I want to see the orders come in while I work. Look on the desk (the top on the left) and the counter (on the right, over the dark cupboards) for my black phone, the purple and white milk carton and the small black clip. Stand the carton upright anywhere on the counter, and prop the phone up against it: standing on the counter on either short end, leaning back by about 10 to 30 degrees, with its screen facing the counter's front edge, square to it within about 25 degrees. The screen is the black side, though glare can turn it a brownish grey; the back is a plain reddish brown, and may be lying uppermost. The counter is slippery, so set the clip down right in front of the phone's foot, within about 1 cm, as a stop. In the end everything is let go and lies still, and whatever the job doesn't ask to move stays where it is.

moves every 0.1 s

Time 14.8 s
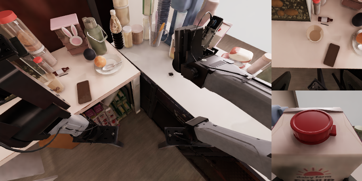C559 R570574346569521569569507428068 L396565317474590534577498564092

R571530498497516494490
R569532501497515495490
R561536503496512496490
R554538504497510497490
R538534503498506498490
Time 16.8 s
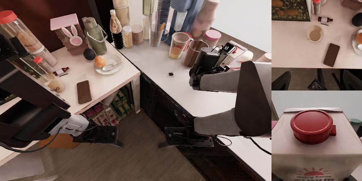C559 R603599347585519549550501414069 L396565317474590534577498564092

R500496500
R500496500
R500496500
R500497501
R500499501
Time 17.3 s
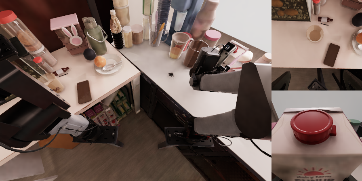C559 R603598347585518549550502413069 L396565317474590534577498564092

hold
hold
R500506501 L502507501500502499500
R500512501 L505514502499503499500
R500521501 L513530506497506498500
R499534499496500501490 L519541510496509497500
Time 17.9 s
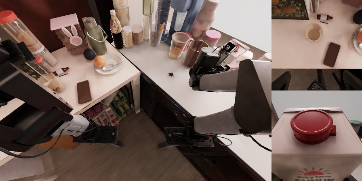C559 R603598348585515550550506413069 L398571318477591534579498561092

R499538497493500502490 L526554515494511496500
R499534497494499502490 L528561517494512496500
R499528498497499501490 L529565519493512496500
R499526498 L529565519492510496500
R499527497496499502490 L527564521492509497500
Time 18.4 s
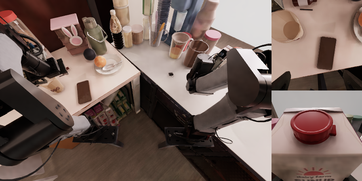C559 R603607348585516550550505413069 L409597327487594531590498544092

R498525497495499502490 L526566522492509497500
R499519498496499501490 L521568521491507497500
R499515498 L519567518490506497500
R498513497497499501524 L513558513491504497500
R498513497497499501524 L508549509493502498500
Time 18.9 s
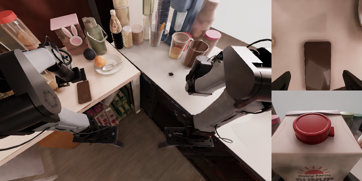C559 R603608348586516549549505413083 L416622337492596525594499533092

R498513497496499501518 L504535504495500499500
R497518497493498502500 L502525501496500499500
R497518497493498502500 L501515499497499499500
R496517497494498502500 L501510499497499499500
R494514496495498502500 L502508498497499499500
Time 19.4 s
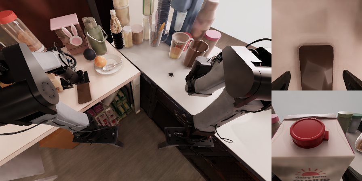C559 R603610347586517548549503413092 L416628338492597524595500532092

R493509497497498502500 L502507499
R491503498 L502507499
R490498498 L502507499
R488495497 L501505499
R488492496504500500500 L500502500
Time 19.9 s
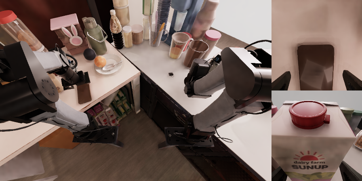C559 R601613345585521549550500413092 L417630338493597522594499533092

R487491495504501500500
R487492493503501500500
R487490492504501500500
R487490492504501499500
R486491492504501500500
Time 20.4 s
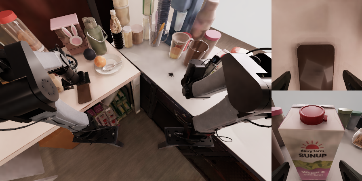C559 R596612343584520550551500414092 L417630338493597521594499533092

R486492491503502500500
R487490491504502500500
R487489492505502500500
R487490491504502500500
R487491491504502500500
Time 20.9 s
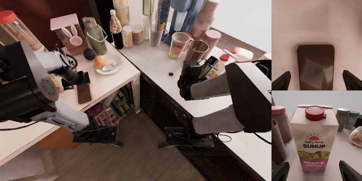C559 R591610341584521549551499414092 L417630338493597521594499533092

R487490491505502500500
R487491491505502500500
R487491491505502500500
R488490491505502500500
R485493495504497502500
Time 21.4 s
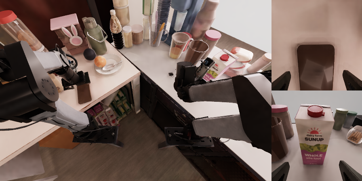C559 R586609338584521550551497414092 L417630338493597521594499533092

R481496500503493503500
R473506510498482506492
R466516518492472509492
R459526525485462511488
R452530531481455512492
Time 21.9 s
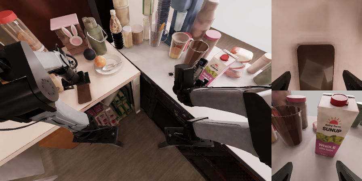C559 R576614341566534567572496431079 L417630338493597521594499533092

R447534534479451512488
R445535534479449513492
R445532532480450513490
R445526533483451513493
R452512530490460511494
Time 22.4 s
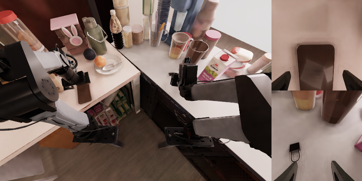C559 R560630350518563575598497479062 L417630338493597521594499533092

R461505524494468508500
R473498516498479505500
R484493512501487503500
R490491510502492502500
R494491509502495501500
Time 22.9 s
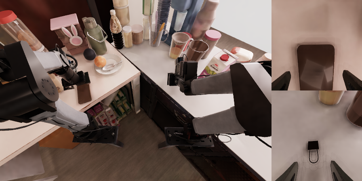C559 R553632352499568573600503499060 L417630338493597521594499533092

R496491509503496501500
R497490509503497500500
R498492508502498500500
R499494505
R500498502
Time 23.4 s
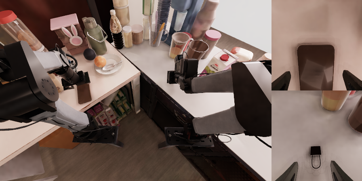C559 R552630354497566575600503502060 L417630338493597521594499533092

hold
hold
L499504500
L498508500
L498512501
L499513499
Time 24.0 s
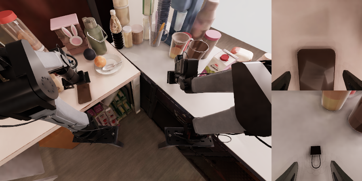C559 R552630354496567575600503502060 L416631340492597523594500533092

L501514496
L502514494
L502515493
L503517492497500498500
L504517490497500498500
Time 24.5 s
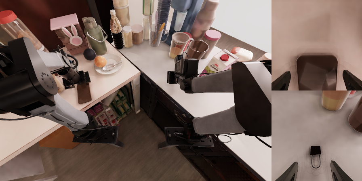C559 R552630354496567575600503502060 L415633342492597524594500533092

L504515489497500498500
L504512488497500498500
L504510489497500498500
L505510489497500499500
L505510489497500499500
L504510489497500498500
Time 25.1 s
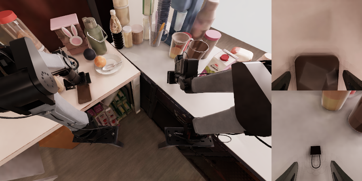C559 R552630354496567575600503502060 L415635341492597523594500533092

L503507492
L502504496
L502503497
L501501498
hold
hold
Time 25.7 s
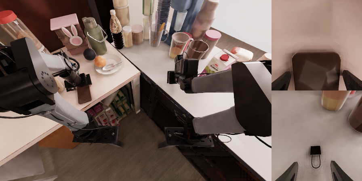C559 R552630354496567575600503502060 L416636340493597522594500533092

L501501499500500500467
L501501499500500500467
L501501499500500500484
L501501499500500499486
L501501499500500499486
L501501499500500499486
L502501499
L502501499
R496494495501497501500 L502495499
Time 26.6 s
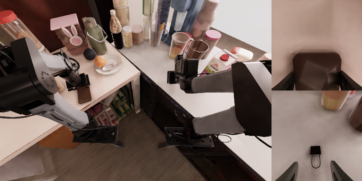C559 R552630354496567574600503502060 L416636340492597522594500533075

R493488489502494502500 L502489499
R484472478505487504505 L509473498499497494490
R476463467507480506505 L514457498499495490490
R464457457509471508508 L526440504501488482490
R456454454511465510506 L534426513504481478490
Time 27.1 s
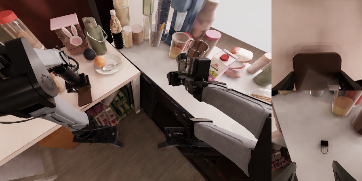C559 R547616343479562576598509520069 L423628331507600506592491539075

R446453455513459511509 L548427514501474474490
R439453456514455512506 L561435511496471470490
R432454462516452512510 L572450507488468469490
R429449468520451513507 L577460506483466470490
R425453474521451513509 L582474505476465473490
